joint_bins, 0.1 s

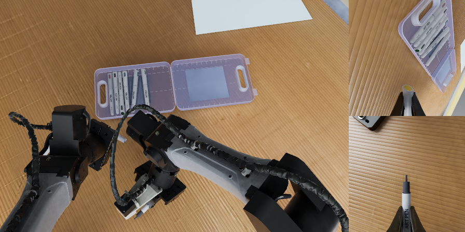R joints 43 112 77 -59 -31 -86, 189 65 47, -40 33 -85, 77 63 -12, 11. L joints -7 85 44 -14 15 -66, 349 143 72, 52 -33 -79, 63 -48 61, 12. Camera 76 22 798, 39 -4 -92, -10 -99 0

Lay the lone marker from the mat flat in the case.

121 126 126 127 125 136 0 125 127 122 138 128 119 0
